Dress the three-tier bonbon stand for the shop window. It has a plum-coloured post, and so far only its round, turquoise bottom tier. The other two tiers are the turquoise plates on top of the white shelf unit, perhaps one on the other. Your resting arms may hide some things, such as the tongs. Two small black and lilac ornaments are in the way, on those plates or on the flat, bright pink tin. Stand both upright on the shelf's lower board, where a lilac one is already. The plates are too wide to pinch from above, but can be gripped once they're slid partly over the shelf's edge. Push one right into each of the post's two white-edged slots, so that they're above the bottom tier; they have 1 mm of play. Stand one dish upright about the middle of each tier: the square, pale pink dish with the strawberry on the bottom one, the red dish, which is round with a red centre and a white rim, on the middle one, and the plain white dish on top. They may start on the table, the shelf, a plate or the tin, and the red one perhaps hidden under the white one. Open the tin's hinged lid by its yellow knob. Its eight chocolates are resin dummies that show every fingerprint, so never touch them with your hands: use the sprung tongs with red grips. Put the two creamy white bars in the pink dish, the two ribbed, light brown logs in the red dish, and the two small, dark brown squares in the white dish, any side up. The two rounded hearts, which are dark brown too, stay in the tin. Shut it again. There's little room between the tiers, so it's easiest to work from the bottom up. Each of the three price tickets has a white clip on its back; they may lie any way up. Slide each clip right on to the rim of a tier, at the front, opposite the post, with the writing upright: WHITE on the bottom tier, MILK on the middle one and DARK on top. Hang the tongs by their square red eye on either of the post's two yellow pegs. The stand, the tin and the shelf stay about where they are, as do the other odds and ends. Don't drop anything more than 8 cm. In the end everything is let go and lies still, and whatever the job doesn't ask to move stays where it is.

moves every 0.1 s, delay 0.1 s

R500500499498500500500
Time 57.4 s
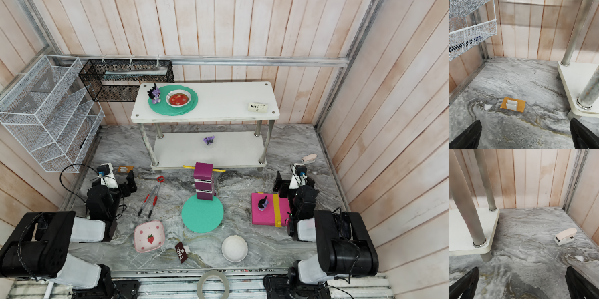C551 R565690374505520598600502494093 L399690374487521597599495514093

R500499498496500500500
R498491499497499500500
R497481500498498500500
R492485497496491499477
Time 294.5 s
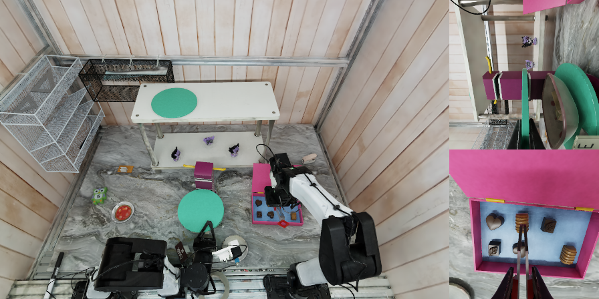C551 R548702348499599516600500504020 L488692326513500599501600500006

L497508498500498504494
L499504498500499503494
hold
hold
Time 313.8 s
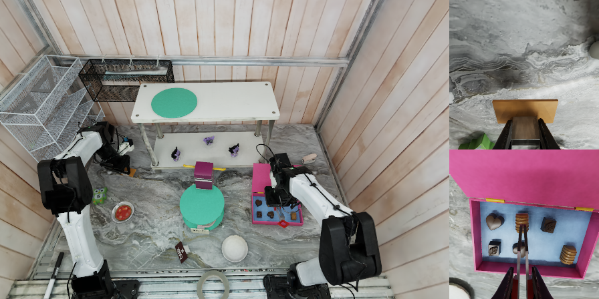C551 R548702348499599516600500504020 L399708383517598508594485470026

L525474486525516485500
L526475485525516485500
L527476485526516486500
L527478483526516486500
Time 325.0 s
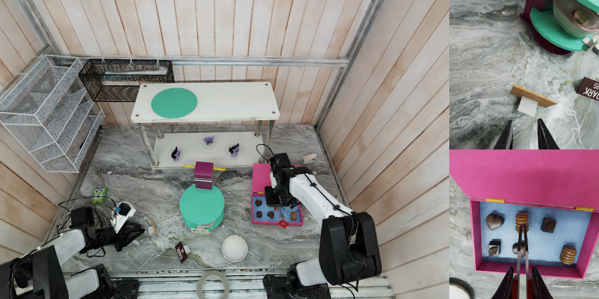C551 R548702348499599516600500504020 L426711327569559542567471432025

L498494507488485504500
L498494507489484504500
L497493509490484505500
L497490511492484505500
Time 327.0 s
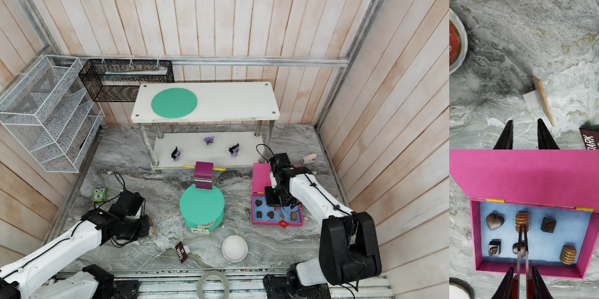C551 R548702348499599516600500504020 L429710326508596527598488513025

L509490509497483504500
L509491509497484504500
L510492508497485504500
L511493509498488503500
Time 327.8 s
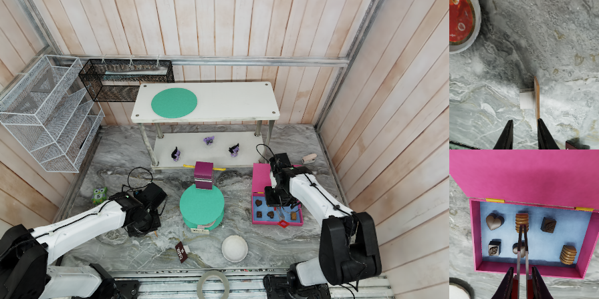C551 R548702348499599516600500504020 L433709327491598516593503536025

L510494510
L509494510
L508494508503501498500
L508493508503501498500
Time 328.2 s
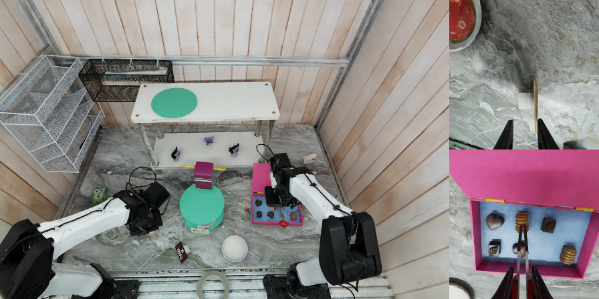C551 R548702348499599516600500504020 L433710327489598514592505538025

L508493508503501498500
L508493508503501498500
L507495507503501498500
L504497505
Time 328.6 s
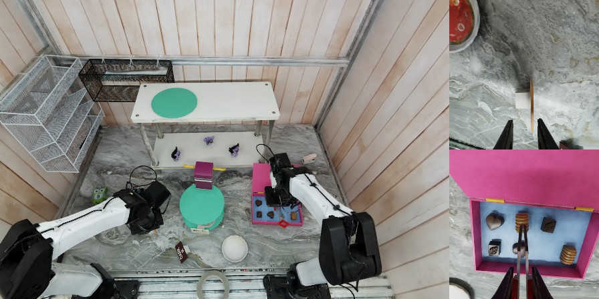C551 R548702348499599516600500504020 L435708329490598516592503538025

L502499503
L502499503
L502499502
L501500502
L505504503501500499500
L508508505502499498500
L507512505
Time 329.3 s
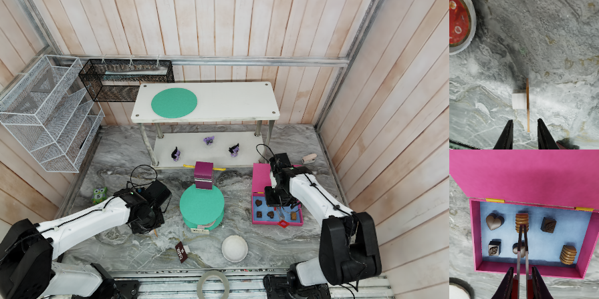C551 R548702348499599516600500504020 L436709330491598517593502537025

L504514504502500499500
L500515502
L498514498
L496513497
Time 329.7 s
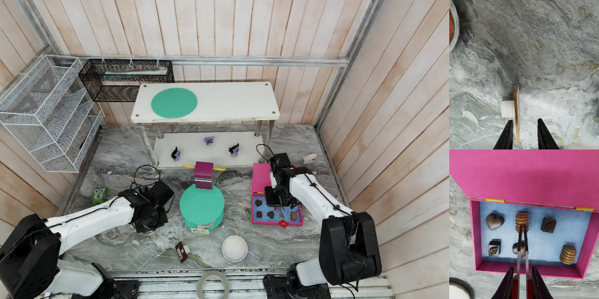C551 R548702348499599516600500504020 L438711332493598519593500538025

L495513496498500501500
L493514495497500502500
L493515494497500502500
L493513493497500502500
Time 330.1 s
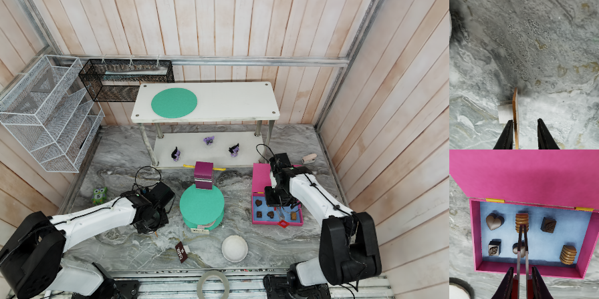C551 R548702348499599516600500504020 L438714332492598519593500538025

L494510494
L494508495
L494507495
L494506494
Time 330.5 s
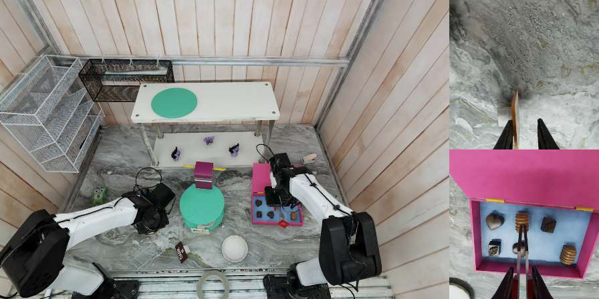C551 R548702348499599516600500504020 L438715332492598519593500538025

L494506494498500501475
L494506494498500501475
L494505495498500501491
L495505495
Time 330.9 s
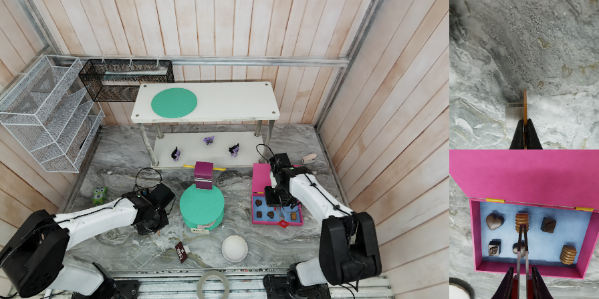C551 R548702348499599516600500504020 L437715332492598519593500538003

L495505495
L495505494
L495505495
L495505495
L495505494
L495505494
L495505494
L495505494
L495505494
L495505494
L495497492497501502498
L494490491496503502498
L497486489496511502498
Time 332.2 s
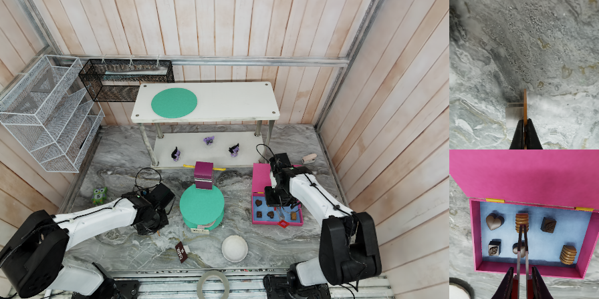C551 R548702348499599516600500504020 L437715331492598519593501537003

L501483488496518502498
L509481490498523500498
L514480491499525499498
L518479490499525498498
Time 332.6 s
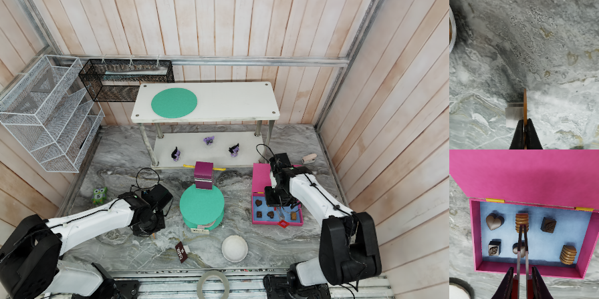C551 R548702348499599516600500504020 L436712328491598517598506520003

L519479489499525497498
L520479489499525496498
L520480488499525496498
L521480487499525496498
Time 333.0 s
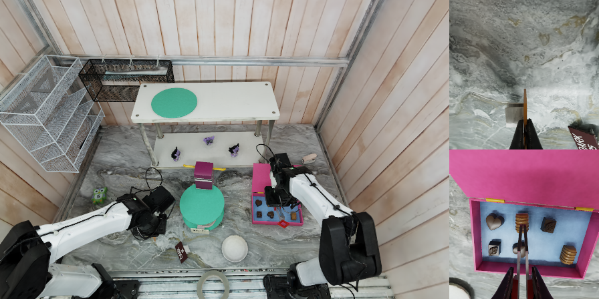C551 R548702348499599516600500504020 L440708325495598517600505497003

L521480487499525496498
L522480487499525496498
L522480487499524496498
L523480487500525496498
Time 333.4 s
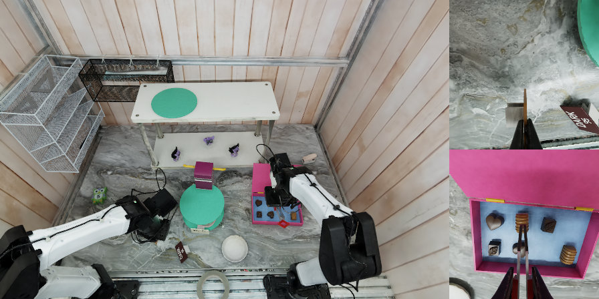C551 R548702348499599516600500504020 L445705321500599516596505473003

L523480486500525495498
L523480486500525495498
L523479486500525495498
L524479487499525495498
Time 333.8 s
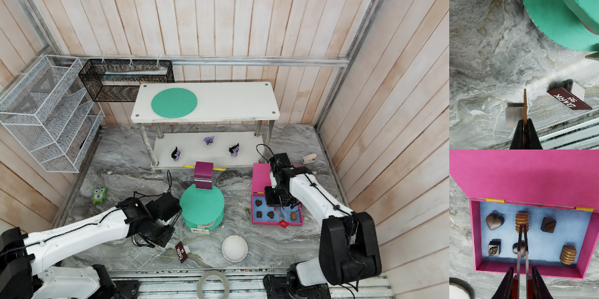C551 R548702348499599516600500504020 L449702317504599515587504451003

L524479487500525495498
L524480487500525495498
L524481486499525495498
L525482488499525495498
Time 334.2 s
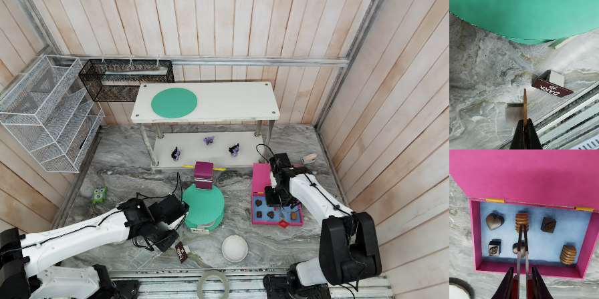C551 R548702348499599516600500504020 L455699314508599513573503432003

L526482489499526495498
L527484489499526496498
L527485489499527496498
L527485490500527496498
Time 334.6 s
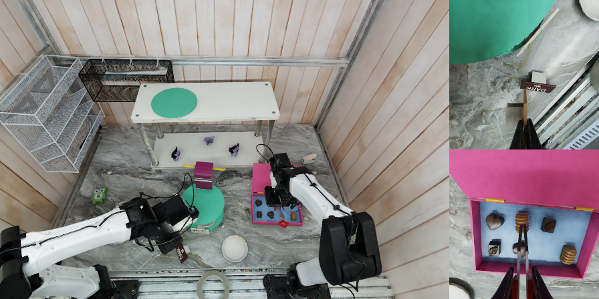C551 R548702348499599516600500504020 L461696312512599511555502417003

L527485491500527496498
L527485492500526496498
L528485492499526495498
L528486493499527495498
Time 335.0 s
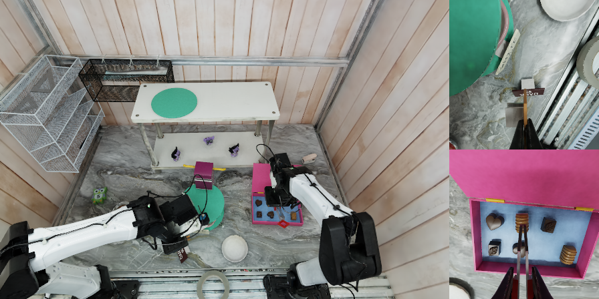C551 R548702348499599516600500504020 L467693311515598509534503406003

L528486493499527495498
L528487495500528495498
L527488496500528495498
L527489498500528495498
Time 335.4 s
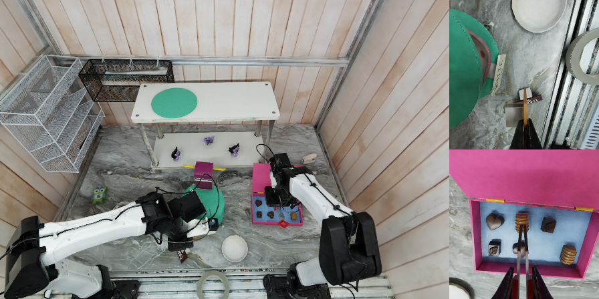C551 R548702348499599516600500504020 L473692311518598505510503401003

L526489499500526495498
L521490498499521495498
L517491499499516495498
L515492499499513496498
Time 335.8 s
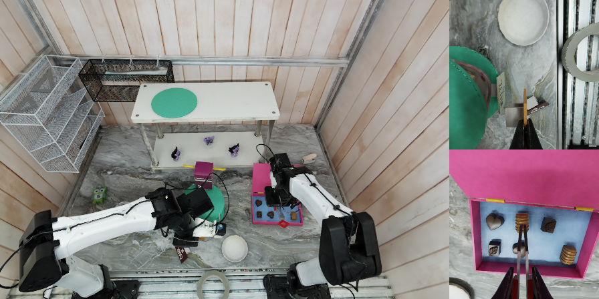C551 R548702348499599516600500504020 L478691312519598502489505401002

L516492500499511496498
L515492501498510496498
L514492502498507495498
L513492503497505495498
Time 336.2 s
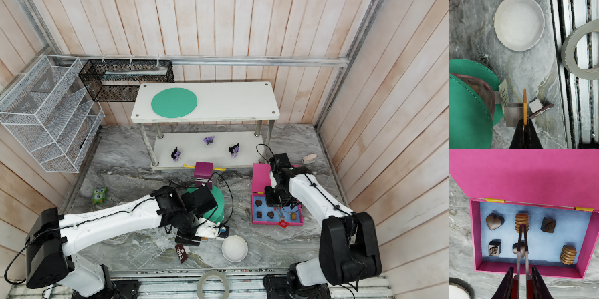C551 R548702348499599516600500504020 L480692314519598502481505402002

L512492502497504496498
L512492500497503496498
L510492497497503496498
L508492496497502496498
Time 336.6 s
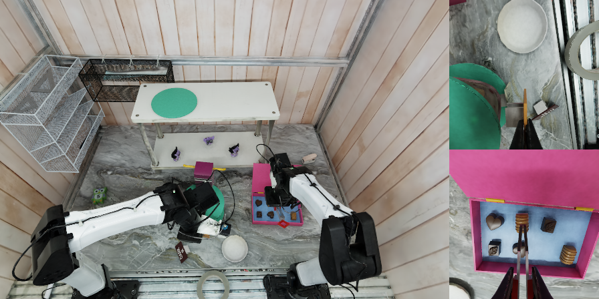C551 R548702348499599516600500504020 L481692315519598501479505402003

L508492496497502496498
L508492496497502495498
L507493497498501496498
L505496497499501497498
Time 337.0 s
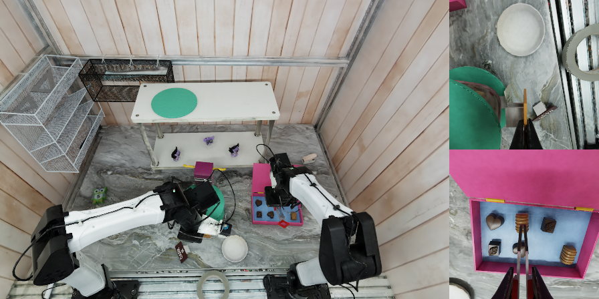C551 R548702348499599516600500504020 L483690315522598499478504403003

L503497499
L502498500
L501498500
L501498501
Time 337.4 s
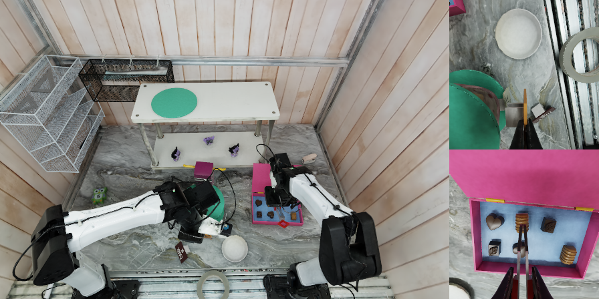C551 R548702348499599516600500504020 L483690314523597498478503403003

L501498501
L501498501
L501498501
L501498501
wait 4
L499498502500499500498
L498498504
L497498506500497500498
L495499507500497500498
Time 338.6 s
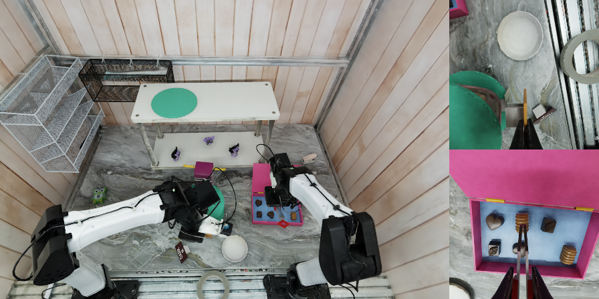C551 R548702348499599516600500504020 L484690315524597499478504403003

L495500505
L497500502
L498500501
L498500500
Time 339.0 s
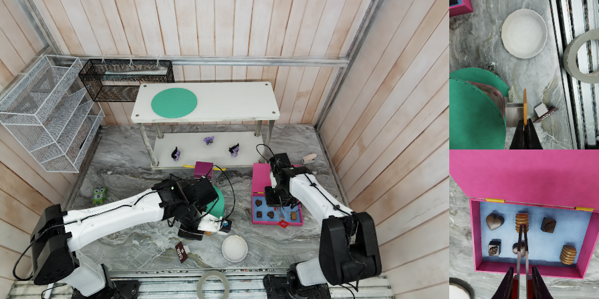C551 R548702348499599516600500504020 L483689317524597499480504402003

L498500500
L498500500
L498501500
L498501500
L498501500
L498501500
L498501499
L499501499
L499502499
L499502499
L499502499
L499502499
L499502499
L499502499
L499502499
L499502499
L499502499
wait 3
L499500502
L498500504500498500498
L497500505
L496500507500497500498
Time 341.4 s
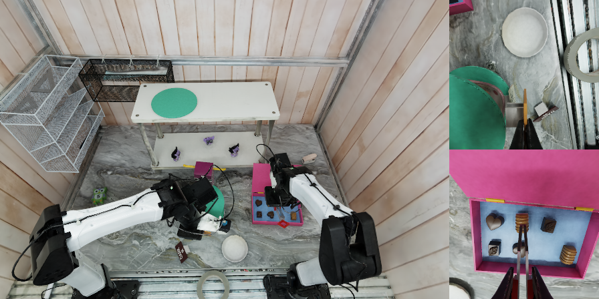C551 R548702348499599516600500504020 L482689317524597499481504402003

L496500508500497500498
L496500508500497500498
L496500508500497500498
L496499508500497500498
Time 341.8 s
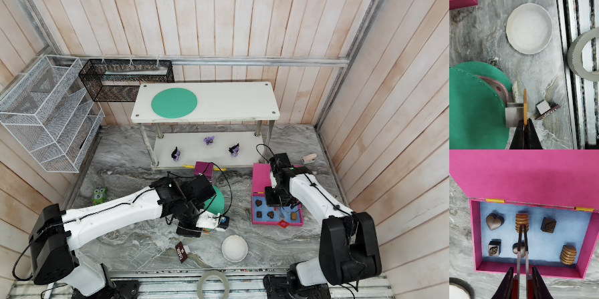C551 R548702348499599516600500504020 L481690319523597500483504401003

L496499509500497500498
L496499510501496500498
L496499511501496499498
L496498511501496499498
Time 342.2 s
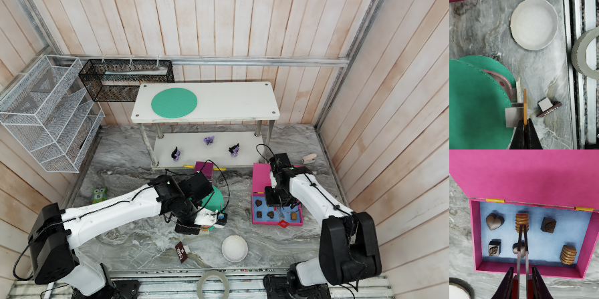C551 R548702348499599516600500504020 L479690321523597500487503401003

L496498511501496499498
L497498511501497499498
L498498508
L500498506
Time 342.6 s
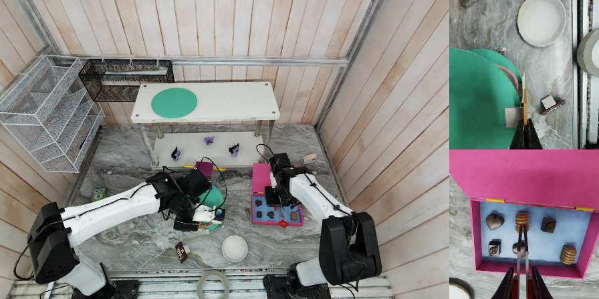C551 R548702348499599516600500504020 L478690323523597501490503401003

L501498504
L502498503
L502498503
L502498503
L502498503
L502498503
L502498503
L502498502
L502498502
L502498501
L502498501
L502498502
L502498501
L502498501
L502498501
L502498501
L502498501
L501499501
hold
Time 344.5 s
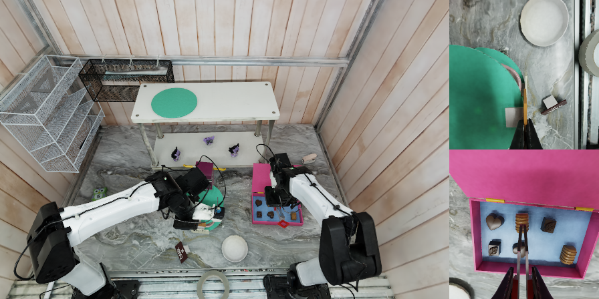C551 R548702348499599516600500504020 L478689324523597501491503400003

hold
L500500501501500500516
L500500501501500500516
L500500501500500500512
L498501498
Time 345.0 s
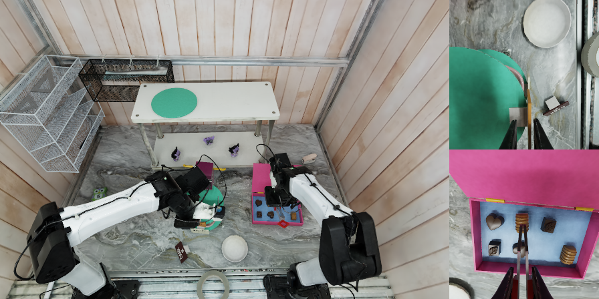C551 R548702348499599516600500504020 L479689325525597503491505401017

L497502497
L497502497
L495492494498500503500
L492483492497499504500
L490475493499498503506
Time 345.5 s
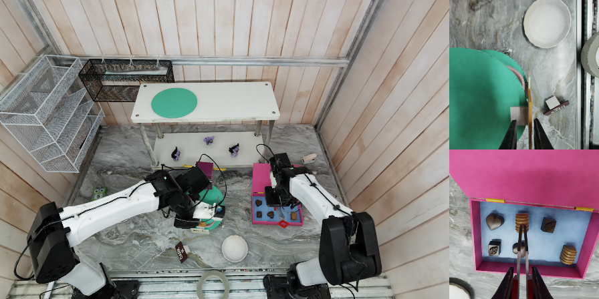C551 R548702348499599516600500504020 L478686325524597503491505401017

L486474495500496502506
L475478497503493503500
L468481499505491503500
L459486503509488503500
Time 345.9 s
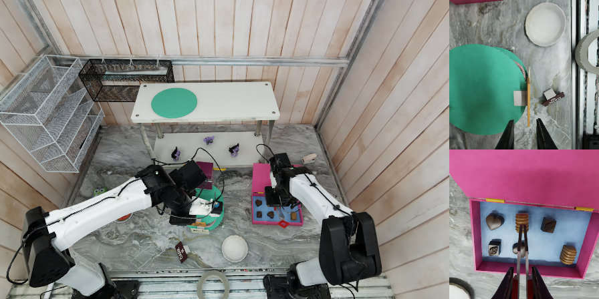C551 R548702348499599516600500504020 L475678324525597507493509401022

L453493508511485504500
L462502506507488505500
L464509509508488504500
L463516511509487504500
